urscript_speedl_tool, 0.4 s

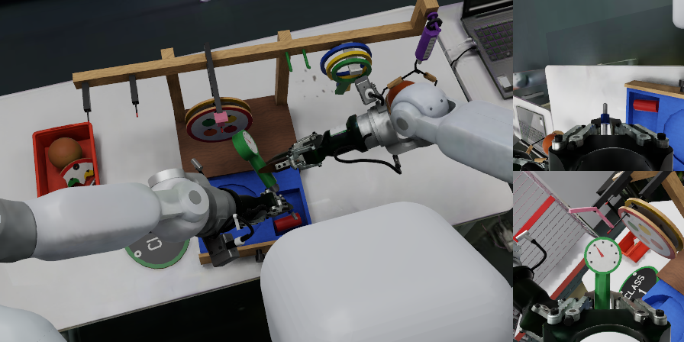R 15 1055 520, -91 37 -19, 14 69 71, 22. L 58 1103 460, 60 73 32, -73 67 -14, 12. Camera 1314, 0 90 44, 100 0 0

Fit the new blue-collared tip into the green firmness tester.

speedl(in_tool([0.001, 0.001, -0.001, 0.00, 0.00, 0.00]), a=5) # right
rq_move(255) # right
speedl(in_tool([-0.013, 0.002, -0.013, 0.00, 0.00, 0.00]), a=5) # left
rq_move(255) # left
